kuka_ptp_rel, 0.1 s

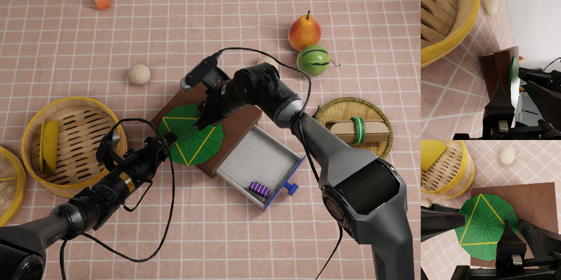R joints 31 124 -104 18 52 -25, 429 9 95, 20 39 -90, 74 -66 -12, 25. L joints -21 98 -31 24 -38 -88, 357 101 90, 69 -54 -47, 21 -47 86, 50. Camera 16 7 941, 38 0 -93, -5 -100 -2

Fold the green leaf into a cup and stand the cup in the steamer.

R: GRIP(24.4)
L: PTP_REL {A1 0.07, A2 -0.01, A3 0.00, A4 0.28, A5 0.05, A6 -0.25}
L: GRIP(43.2)
